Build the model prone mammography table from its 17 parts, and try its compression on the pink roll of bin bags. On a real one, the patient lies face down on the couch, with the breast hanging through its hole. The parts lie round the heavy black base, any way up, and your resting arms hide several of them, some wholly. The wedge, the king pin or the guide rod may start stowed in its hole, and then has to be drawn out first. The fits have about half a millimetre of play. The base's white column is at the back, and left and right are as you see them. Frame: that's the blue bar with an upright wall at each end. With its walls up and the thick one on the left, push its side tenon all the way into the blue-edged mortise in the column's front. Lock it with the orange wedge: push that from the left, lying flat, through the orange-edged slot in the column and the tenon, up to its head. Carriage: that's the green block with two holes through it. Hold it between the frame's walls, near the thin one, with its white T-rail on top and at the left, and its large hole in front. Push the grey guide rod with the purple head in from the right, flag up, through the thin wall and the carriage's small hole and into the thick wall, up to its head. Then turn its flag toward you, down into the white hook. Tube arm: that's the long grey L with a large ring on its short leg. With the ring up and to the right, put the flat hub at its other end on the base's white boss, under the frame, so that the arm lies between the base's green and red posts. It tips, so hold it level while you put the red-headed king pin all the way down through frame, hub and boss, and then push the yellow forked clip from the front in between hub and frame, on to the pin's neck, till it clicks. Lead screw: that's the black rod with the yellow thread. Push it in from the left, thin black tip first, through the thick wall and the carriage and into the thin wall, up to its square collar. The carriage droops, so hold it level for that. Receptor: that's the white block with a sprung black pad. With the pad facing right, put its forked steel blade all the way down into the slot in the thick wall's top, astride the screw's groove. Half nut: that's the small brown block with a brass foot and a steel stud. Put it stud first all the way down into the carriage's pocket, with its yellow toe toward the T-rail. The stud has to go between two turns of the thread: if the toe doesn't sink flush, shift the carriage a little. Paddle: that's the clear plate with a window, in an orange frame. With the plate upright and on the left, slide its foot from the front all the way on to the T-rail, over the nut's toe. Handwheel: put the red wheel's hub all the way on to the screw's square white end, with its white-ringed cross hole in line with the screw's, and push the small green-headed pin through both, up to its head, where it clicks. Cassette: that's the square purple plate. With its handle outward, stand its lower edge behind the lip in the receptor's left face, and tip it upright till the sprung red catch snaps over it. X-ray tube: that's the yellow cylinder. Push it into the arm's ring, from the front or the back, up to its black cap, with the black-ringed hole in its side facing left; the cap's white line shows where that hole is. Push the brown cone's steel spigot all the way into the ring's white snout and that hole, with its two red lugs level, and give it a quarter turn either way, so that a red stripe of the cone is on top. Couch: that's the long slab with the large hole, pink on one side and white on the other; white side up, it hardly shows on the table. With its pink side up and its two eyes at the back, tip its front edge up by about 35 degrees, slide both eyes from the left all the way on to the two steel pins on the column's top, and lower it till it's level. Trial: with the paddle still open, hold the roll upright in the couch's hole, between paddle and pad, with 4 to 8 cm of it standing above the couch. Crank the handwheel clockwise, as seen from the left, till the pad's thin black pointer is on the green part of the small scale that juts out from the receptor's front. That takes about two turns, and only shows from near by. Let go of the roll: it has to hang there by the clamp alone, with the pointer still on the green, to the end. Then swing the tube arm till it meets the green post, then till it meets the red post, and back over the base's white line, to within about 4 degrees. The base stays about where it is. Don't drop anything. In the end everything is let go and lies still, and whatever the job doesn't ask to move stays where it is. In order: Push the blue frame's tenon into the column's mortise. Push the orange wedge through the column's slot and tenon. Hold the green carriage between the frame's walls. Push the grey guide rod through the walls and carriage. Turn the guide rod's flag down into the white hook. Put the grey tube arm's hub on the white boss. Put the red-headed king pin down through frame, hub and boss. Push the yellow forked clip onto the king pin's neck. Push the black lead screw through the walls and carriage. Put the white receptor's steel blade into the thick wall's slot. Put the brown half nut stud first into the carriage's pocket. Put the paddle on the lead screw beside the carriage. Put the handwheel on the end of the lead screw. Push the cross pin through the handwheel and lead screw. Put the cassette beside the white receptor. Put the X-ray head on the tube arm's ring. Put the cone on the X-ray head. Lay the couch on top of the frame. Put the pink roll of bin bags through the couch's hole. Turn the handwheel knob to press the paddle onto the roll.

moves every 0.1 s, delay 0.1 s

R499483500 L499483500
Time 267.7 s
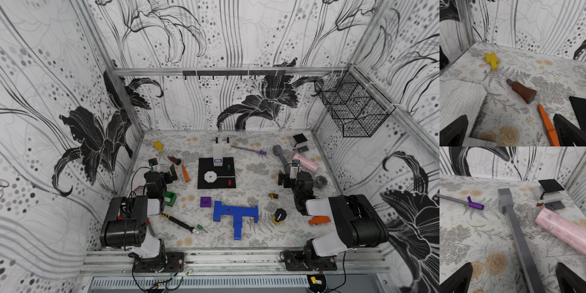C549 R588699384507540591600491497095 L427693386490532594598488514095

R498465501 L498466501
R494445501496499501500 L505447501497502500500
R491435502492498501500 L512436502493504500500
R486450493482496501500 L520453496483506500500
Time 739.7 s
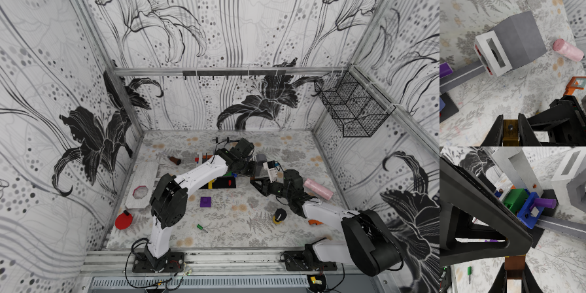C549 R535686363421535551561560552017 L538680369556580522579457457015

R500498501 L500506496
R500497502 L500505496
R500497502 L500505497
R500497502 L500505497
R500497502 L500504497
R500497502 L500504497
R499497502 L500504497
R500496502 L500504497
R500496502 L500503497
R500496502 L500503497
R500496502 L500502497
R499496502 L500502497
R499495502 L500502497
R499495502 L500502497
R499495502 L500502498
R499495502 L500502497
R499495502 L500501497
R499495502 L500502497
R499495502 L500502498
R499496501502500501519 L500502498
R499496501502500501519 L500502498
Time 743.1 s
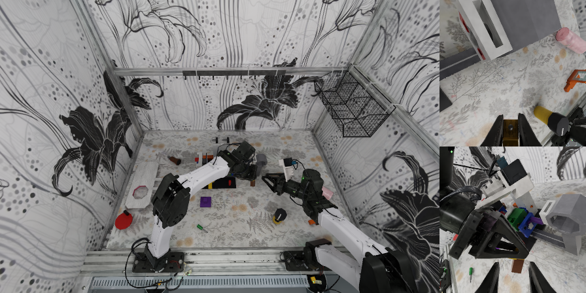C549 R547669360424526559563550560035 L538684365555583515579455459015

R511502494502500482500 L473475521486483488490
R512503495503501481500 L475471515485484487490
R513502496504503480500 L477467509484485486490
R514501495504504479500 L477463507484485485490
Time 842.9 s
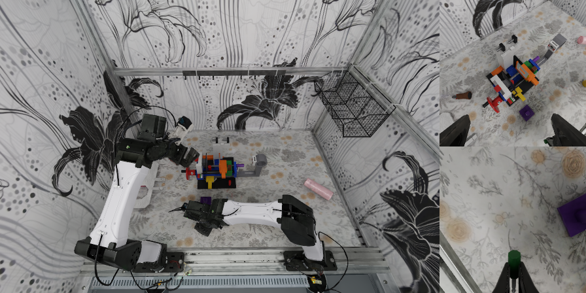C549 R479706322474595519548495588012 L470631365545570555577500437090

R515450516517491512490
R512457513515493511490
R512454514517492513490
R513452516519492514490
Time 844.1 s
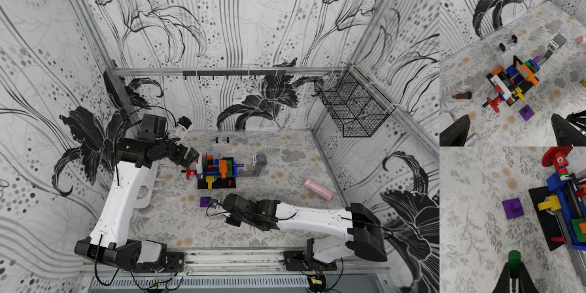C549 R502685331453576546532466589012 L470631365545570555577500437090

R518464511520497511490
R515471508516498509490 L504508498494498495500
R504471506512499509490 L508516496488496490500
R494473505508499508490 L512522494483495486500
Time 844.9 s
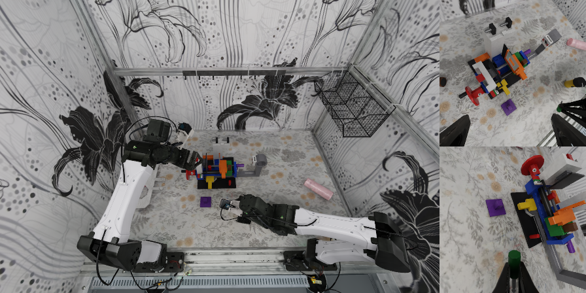C549 R511679334447563557531452582012 L473641362551574543580476446090

R497486500502500505490 L518517492479494482500
R498492500 L518517491478493483500
R498497500 L517517491477493483500
R499498500 L516517491476493483481
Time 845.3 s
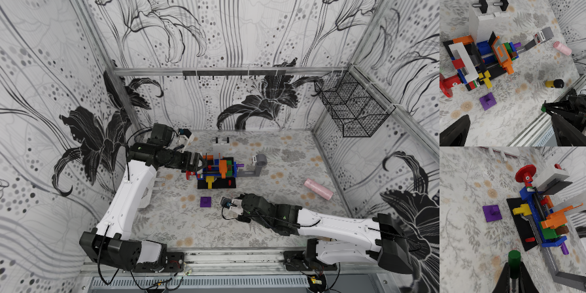C549 R510676335445559559534451581012 L477647358559574532579454459090

R499498500 L516517491476493484481
R499498500 L516517490475493484474
R499498500 L515516490475492485484
R499498500 L514514490475492485477
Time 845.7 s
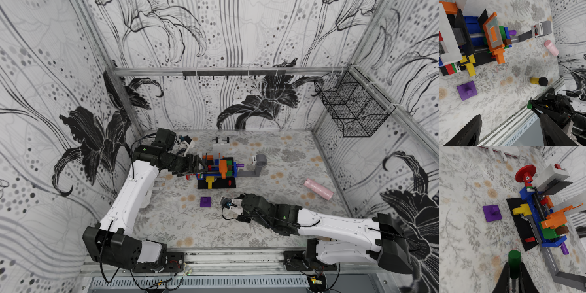C549 R510676335445559559534451581012 L480652355566572522575439475064

R499498500 L514513490475492486485
L513513490474492486481
L512512489474492486489
L512512488473492487494
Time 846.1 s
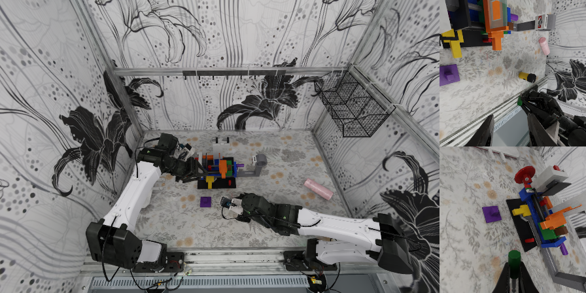C549 R510675335445559559534451581012 L483656351572568512569427497036

L511510488473492487500
L511509489473492487500
L510509488472492488500
L509508488472493488500
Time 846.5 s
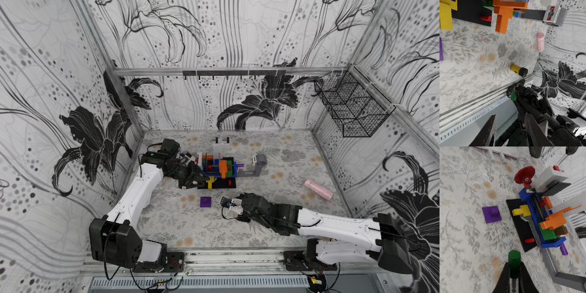C549 R510675335445559559534451581012 L485661347579561501559423524031

L509507488471493488500
L509507488471493488500
L509506487470492489500
L510505488470492489500
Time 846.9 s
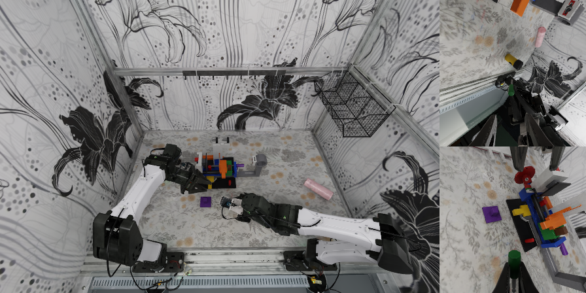C549 R510675335445559559534451581012 L487664343583555494552426544031

L510504488470492490500
L513505488470493490500
L514506487470493490500
L517505489477495492500
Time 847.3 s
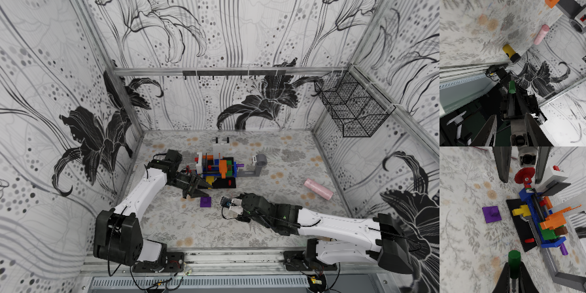C549 R510675335445559559534451581012 L490667339588545487541439568031

L518502493484497493500
L517496496491498494500
L514493498494498494500
L512494498495498495500
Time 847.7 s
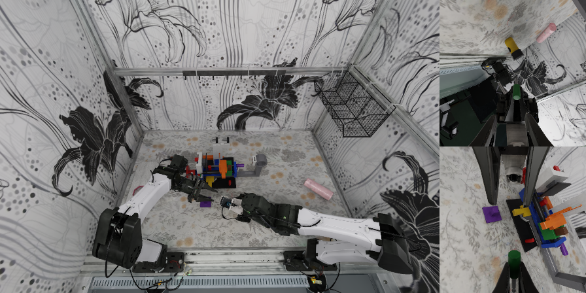C549 R510675335444559559534452581012 L494671336590541484537448577031

L511495498495499495500
L511496498495500496500
L510496497496500496500
L508496497497500496500
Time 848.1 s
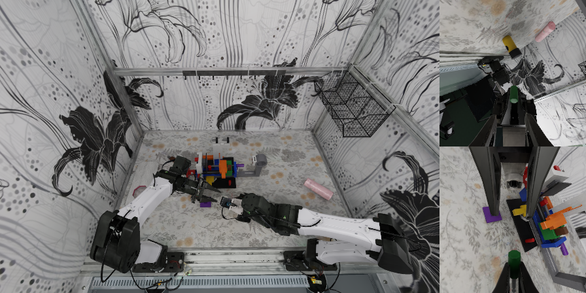C549 R510675335445559559534452581012 L497671336591539484535449579031

L504496497497500497500
L502495499497500497500
L502495499498501498500
L501495498498501498500
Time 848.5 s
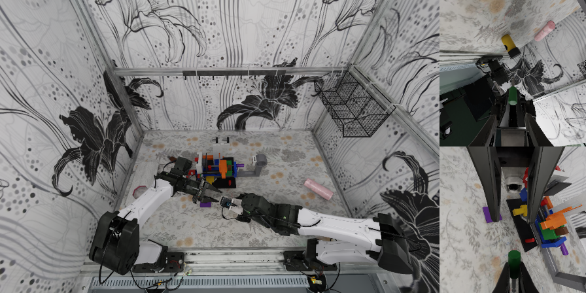C549 R510675335445559559534452581012 L499671336591538484534450579031

L501495498498501498500
L501496498498501498500
L501496498
L501497499
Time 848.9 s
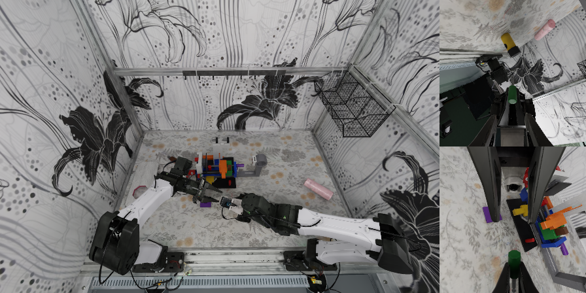C549 R510675335445559559534452581012 L499671336592537484534450580031

L500498499
hold
hold
hold
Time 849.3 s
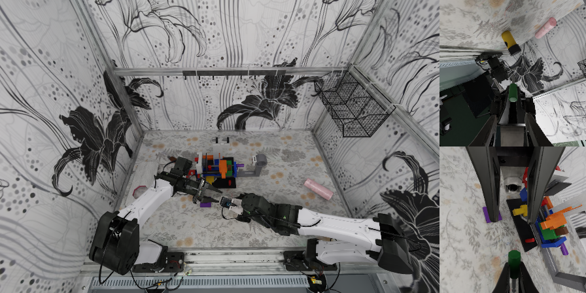C549 R510675335445559559534452581012 L499670335592536483534451580031

hold
hold
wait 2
L509503499
L515504498501499501500
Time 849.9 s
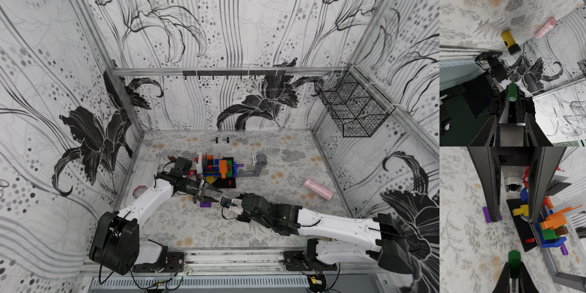C549 R510675335445559559534452581012 L499670335592536483534451580031

L517506498
L514509501501496502500
L511510504502495502500
L510510505502495502500
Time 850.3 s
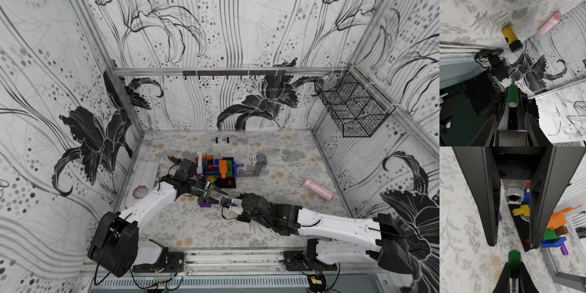C549 R510675335445559559534452581012 L504670333592535480536451580031

L508509504502496502500
L507508504503496502500
L507509504502497502500
L507510503502497502500
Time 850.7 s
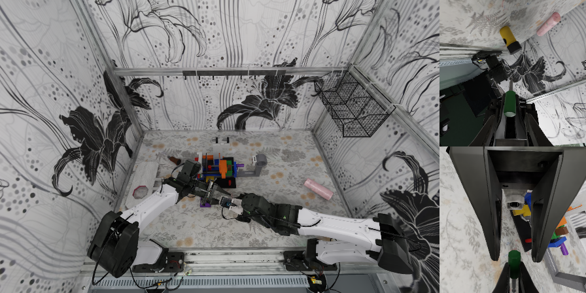C549 R510675335445559559534452581012 L507671333592535481535451580031

L506510503502497502500
L503511504501497502500
L500511504501496502500
L499511505501497502469
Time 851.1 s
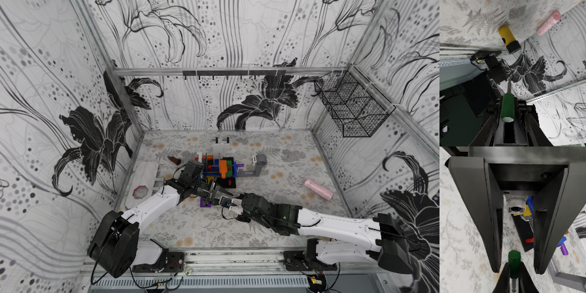C549 R510675335445559559534452581012 L509671333592535482535450580031

L499511504501497503469
L499509504502497502488
L499509504502497502489
L499508504501498502489
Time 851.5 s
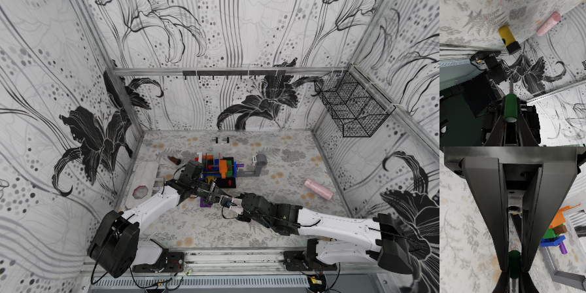C549 R510675335445559559534451580012 L509671333592535482534451580011

R498499500 L499507503501498502490
R498498500 L499507503501498503490
R498498500 L499506502501498503490
R498498500 L499506503501498503490
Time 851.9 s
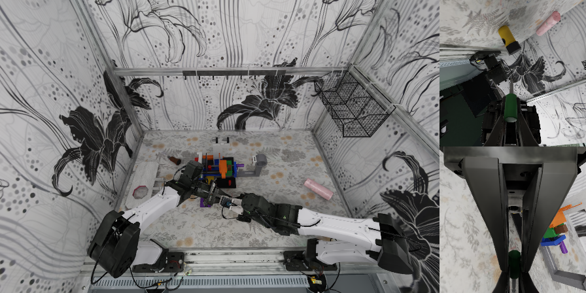C549 R511676335446560559534451580012 L510672333592534482534451580011

R498498500 L499506503501498503490
R498498500 L499506503501498502490
R497497500 L499505502
R497497500 L499505502
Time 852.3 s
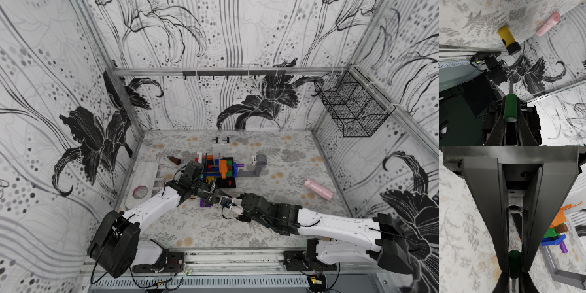C549 R511676335446560559533451580012 L510672333592535482534450580011

R498497500 L499504502
R498496500 L499503502
R498496500 L499503501
R498496500 L499503501
R498496500 L499503501
R498496500 L499503501
R498496500 L499503501
R498496500 L499503501
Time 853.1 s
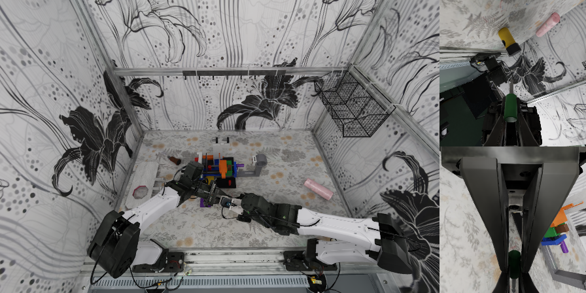C549 R511676335446561559533451581012 L510672333592535483534450579011

R498496500 L499503501
R498496500 L499503501
R498496500 L499503501
R498496500501500502520 L499503501
R498496500501500502520 L499503501
R498497500501500502516 L499502501
R504506500500501497500 L502489494497505495490
R509516499498502492500 L504482492498507492490
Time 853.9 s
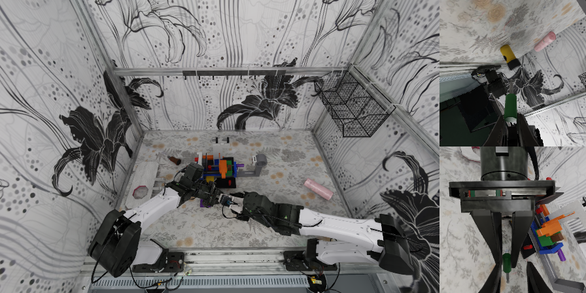C549 R508671335440554559536453580030 L508678335590543490532451581012

R510517499498502491500 L505481491498507492490
R515514494498502490500 L506479491499507491490
R520508490498502490500 L507479490499507491490
R522499487498502493500 L506482491499507492490
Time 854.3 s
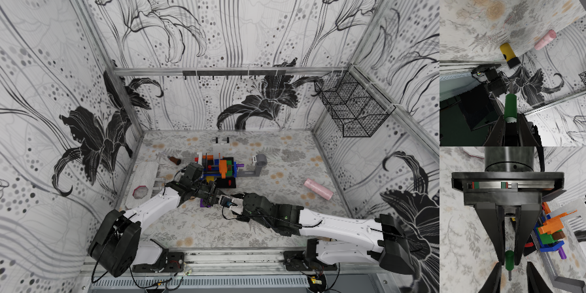C549 R509673334442557558534452581031 L509677335590542489533451581012

R523489486499502496500 L505483492499506493490
R521477488499504500500 L505484492499505493490
R519471490498506501500 L504486492499505494490
R509469504497509503500 L504487492499505494490
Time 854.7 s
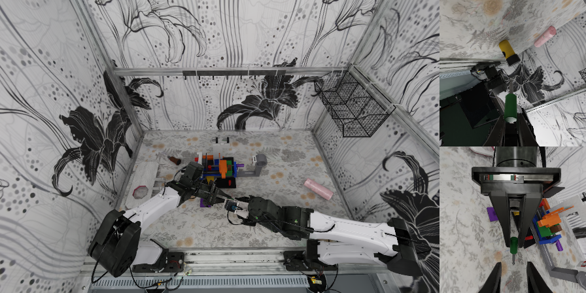C549 R513669330443558558533452581031 L509676335591541488533450580012

R500471517497511505500 L504487492499505494490
R495476525496512505500 L503488493499504495490
R491483531495512505500 L502490495500503496490
R488484533495510505500 L501493497500502497490
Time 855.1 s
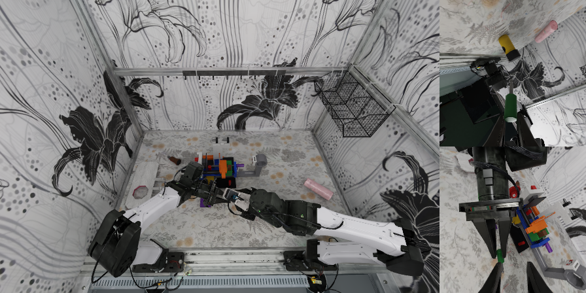C549 R512656332441554561542456579031 L509675334591538486533450580011

R485484533495509506500 L501495498
R481487533493505505500 L501497499
R478491534491503505500
R477495534489501504500
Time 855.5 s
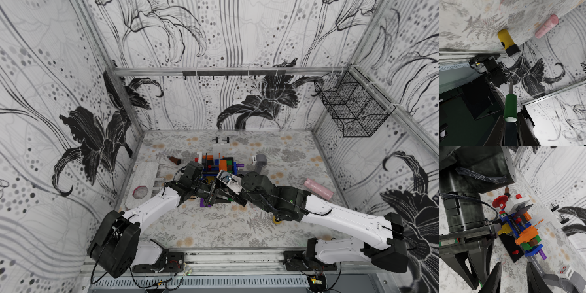C549 R506648344444552565553463576031 L510673333592535484533449580011

R476504532486498502500
R476511531484495500500
R478517528483494498500
R480523528481492498500
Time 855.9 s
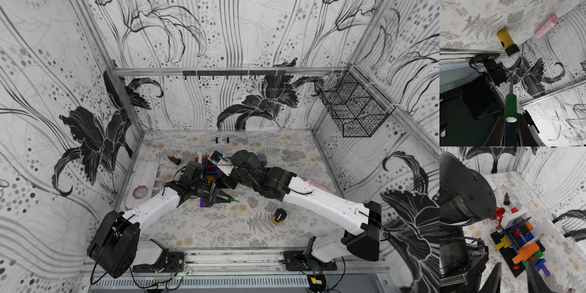C549 R497646357442556559555473579031 L510673333592535484533449580011

R482527527479490498500
R487526521481491498500
R490528521481491499500
R491529521480490500500
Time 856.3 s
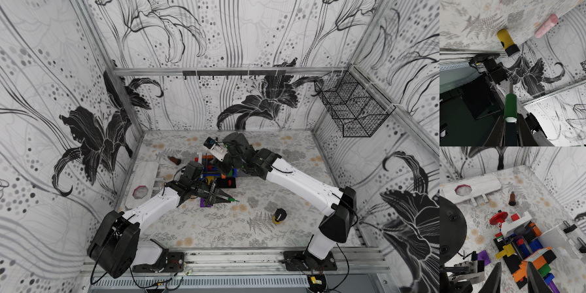C549 R491650368439564547551486585031 L510673333592535484533449580011

R494523514484491500500 L495504508503494505490
R500520506488494499500 L490507515506488509490
R503516494492495498500 L484510520508483513490
R501509492495496498500 L481512522509481515490
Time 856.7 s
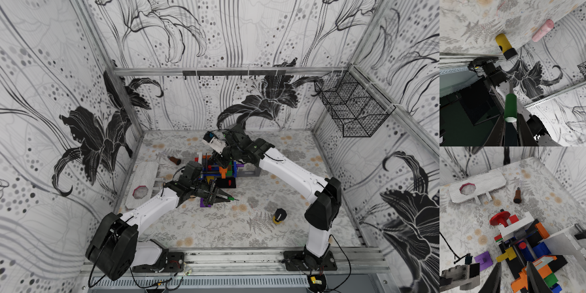C549 R489654375436567537548497588031 L509673334592537488532448579011

R501508495497497498500 L477515524508479516490
R502508496497497498500 L473518526507477517490
R501507498498498498500 L469519526507476518490
R501506499 L467520525506476518490
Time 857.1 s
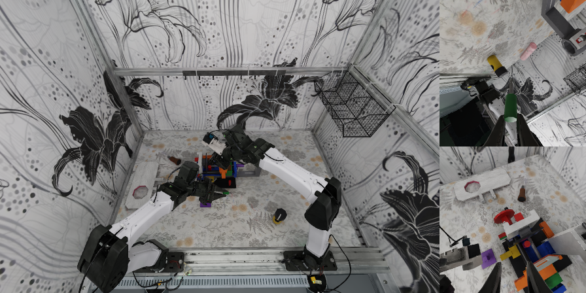C549 R489655373435569533545500589031 L504672341587549511523441577011

R501505501 L463520523506476518490
R501504502 L461521522505475518490
R500502502 L458519521505475518490
L456517521505474517490
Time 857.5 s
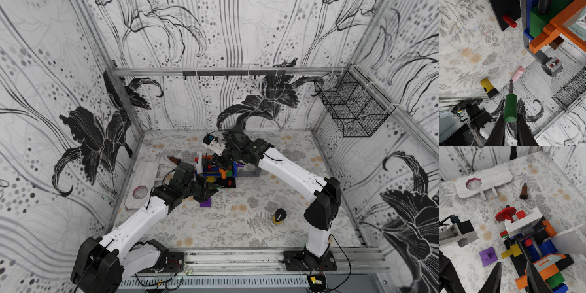C549 R489656372436570531544500590031 L497673347577556531516437576011

L454516520506474517490
L452516519506474517490
L450515518506474517490
L448513519506474517490
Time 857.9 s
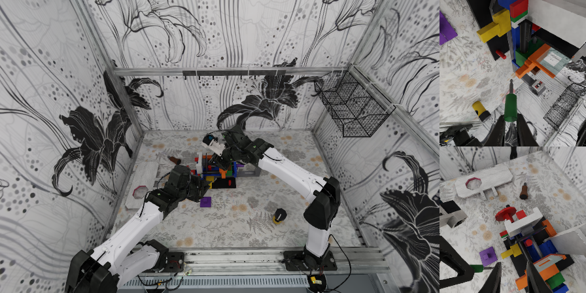C549 R489657372436570531544500590031 L486673352558561553507431572011

L449515520505475516490
L453517519504477515490
L459518517503480513490
L470519516502486510490
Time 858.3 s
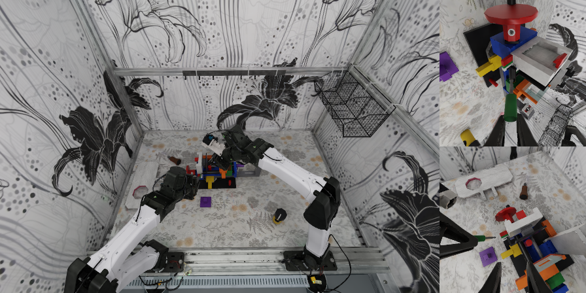C549 R489657373436570531544500590031 L475674357540562567501427568011

L480517516502490507490
L486518516501494505490
L490518513500496505490
L490516512500496504490
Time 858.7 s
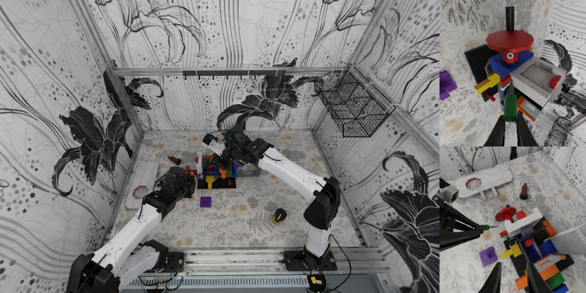C549 R489657373436570531544500590031 L470678362530563572498425567011

L492515510500497504490
L492515510500498504490
L492517510500498505490
L493515507500498504490
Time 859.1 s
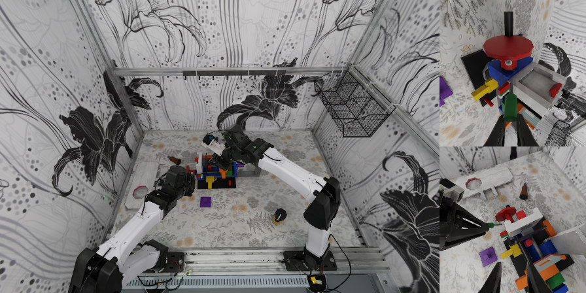C549 R489657373436570531544500590031 L469679364529563572497425566011

L493513504499499504490
L493511503499498504490
L493511502499499504490
L494511502499499504490
